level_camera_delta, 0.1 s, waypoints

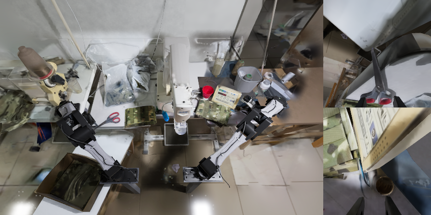R 505 934 582, -46 71 53, 65 -14 74, 29. L -448 935 490, 31 93 20, -57 2 82, 35. Camera 985, -2 84 54, 100 3 0

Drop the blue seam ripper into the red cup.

R480510506500495504499 L499467492501500501501
